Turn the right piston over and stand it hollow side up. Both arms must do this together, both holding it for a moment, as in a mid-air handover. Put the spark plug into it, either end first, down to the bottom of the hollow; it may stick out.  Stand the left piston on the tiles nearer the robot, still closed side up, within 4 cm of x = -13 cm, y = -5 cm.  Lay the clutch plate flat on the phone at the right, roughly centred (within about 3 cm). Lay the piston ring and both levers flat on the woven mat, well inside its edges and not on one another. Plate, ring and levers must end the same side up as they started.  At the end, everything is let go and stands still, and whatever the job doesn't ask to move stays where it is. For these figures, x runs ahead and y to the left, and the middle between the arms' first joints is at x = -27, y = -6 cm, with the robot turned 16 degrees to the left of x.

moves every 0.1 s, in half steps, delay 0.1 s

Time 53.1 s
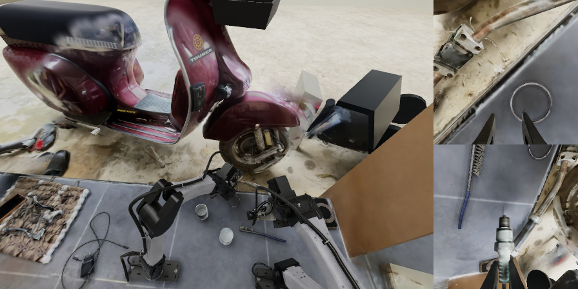C547 R558675321509593536486465593010 L518709360534590527565498424027

R519508491493504486491 L508496501
R521508491493504486491 L508494503
R522510493493504486491 L508494503
R522510493493504486491 L508494501
R522510493493504486491 L508494501
R522510493493506486491 L508494501
R522510493493504486491 L510492503
R522510493493504486491 L510492503
R522510493493504486491 L508494501
R522510493493506486491 L508494503
R522510493493506486491 L508494501
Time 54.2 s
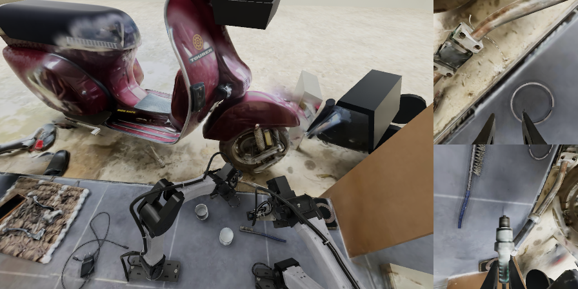C547 R559675321510593536485466593010 L518709360534590527565498424027

R518508495495504488491 L508494501
R516510495493504490491 L508494501
R516510493493504490491 L508494501
R514510493493504490491 L508494501
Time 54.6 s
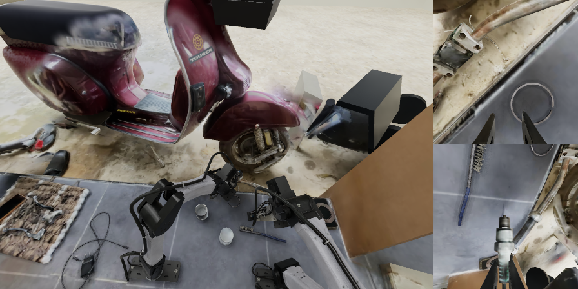C547 R559674321511593536485466593010 L518709360534590527565498424027

R514510493493504490491 L508494501
R514510495495504490491 L506494502
R514510495495504490491 L504496502
R514510495493504490491 L504496502
R514510495493504492491 L504496502
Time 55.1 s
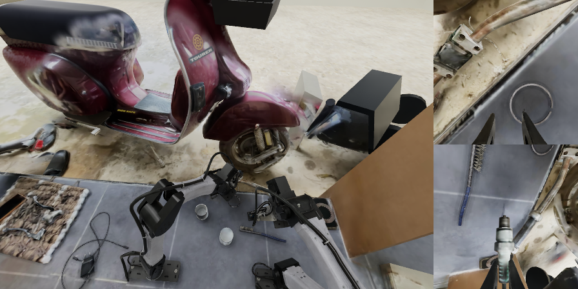C547 R559674321512593536485466593010 L518709361534590527565498424027

R512510495493504492491 L502496502
R512510495493504492491 L502496502
R512510495493504492491 L502496502
R512510495493504492491 L508510505502500500500
R512510495493504492491 L513524507
R512508495495504492491 L510536503500500504500
R508506497498502494491 L504542500498498506500
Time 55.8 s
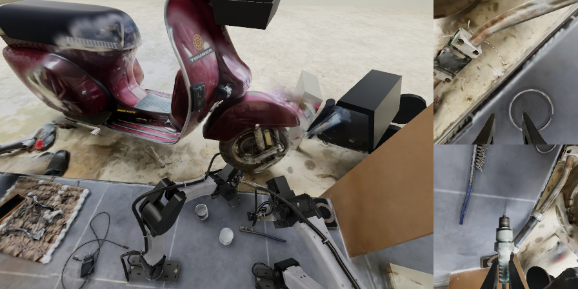C547 R560675320514593534485468594010 L520712361535589528564498423027

R506504498 L498540498497498508500
R504504498 L494538496497498508500
R502504496 L492538495495498508500
R502504496 L492536495494498506500
